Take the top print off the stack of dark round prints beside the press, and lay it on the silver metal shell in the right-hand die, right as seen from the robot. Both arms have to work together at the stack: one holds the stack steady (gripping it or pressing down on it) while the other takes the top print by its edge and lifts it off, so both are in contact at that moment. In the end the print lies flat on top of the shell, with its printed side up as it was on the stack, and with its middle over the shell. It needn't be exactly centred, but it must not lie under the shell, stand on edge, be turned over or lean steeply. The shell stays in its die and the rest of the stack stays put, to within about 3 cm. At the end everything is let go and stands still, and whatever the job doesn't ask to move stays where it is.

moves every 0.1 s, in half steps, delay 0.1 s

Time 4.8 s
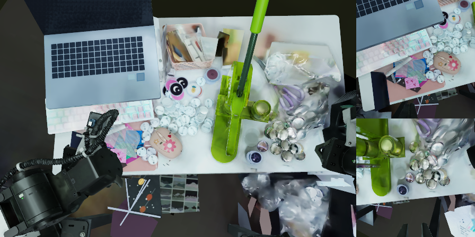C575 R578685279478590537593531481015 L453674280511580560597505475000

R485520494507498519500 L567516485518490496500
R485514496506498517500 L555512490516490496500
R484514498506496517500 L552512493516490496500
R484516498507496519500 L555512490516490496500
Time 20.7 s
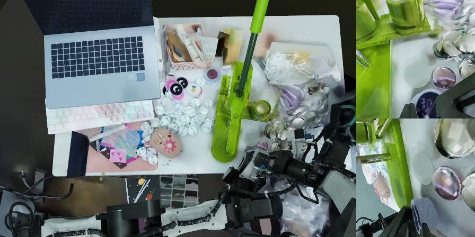C575 R552728280427556539549583474015 L544730284523545586593517467000

L523500495495504495500
L523500495495502493500
L526500496495502491500
L528500496497502490500
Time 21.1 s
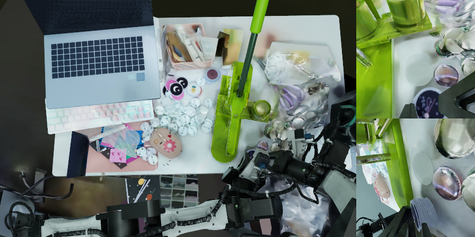C575 R552728280427556539549583474015 L543730284521546586592519467000

L528498498496502486500
L524500497496502488500
L520500499498502488500
L520500497498502488500
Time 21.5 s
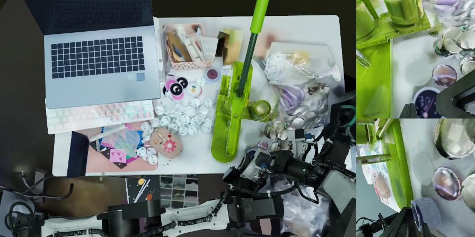C575 R553728281427556540549583474015 L544730284521547586592520466000

L518500498499502490500
L516500498499502490500
L516500498497502490500
R496500499 L514500500497502490500
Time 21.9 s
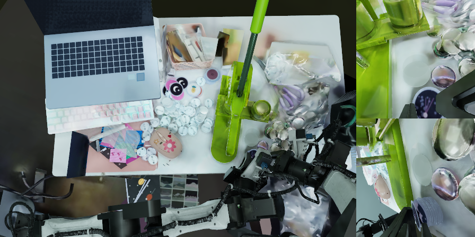C575 R553728281427556540549583474015 L544730284522547586592519466000

R496500499 L514500498497502490500
R496500499 L514500498497502492500
R496502499 L514500498499502492500
R496502499 L514500498499502492500
R496502499 L514500498499502492500
R495502497 L512500498499502492500
R498502498 L512500498499502492500
R498502498 L512500498497502492500
R498502498 L512500498499502492500
R498502498 L512500500499502492500
R498502498 L512500498499502492500
R500506498 L512500498499502492500
R501508496 L512500498497502492500
R503512495 L512500498499502492500
R507516495 L512500498499502492500
R509520495 L512500498499502492500
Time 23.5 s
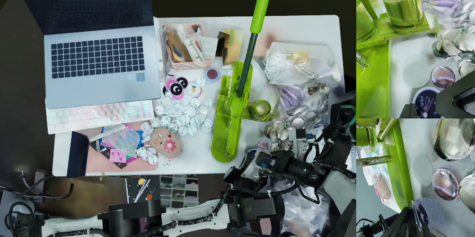C575 R553728281427556540549583474015 L544730284522547586592518467000

R509522493 L512500498497502492500
R509520495 L510500499499502494500
R510518499
R510516499
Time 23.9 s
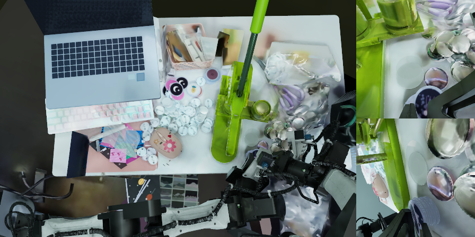C575 R553730280426556539549583473015 L547730284525547585593513465000

R508514501 L494500503
R510512501 L494500501
R510512501 L494500501
R508512501 L494502501
R508512501 L496502501
R508512499 L496502501
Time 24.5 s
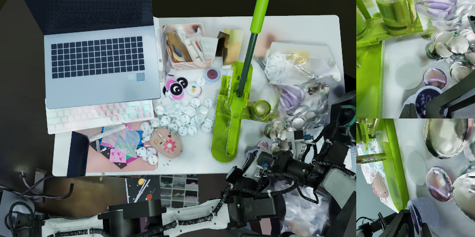C575 R553730280426555539548583473015 L547730284525547585593513465000

R508512499 L496502501
R508512497 L496502501
R508512497 L496502501
R506512497 L496502501
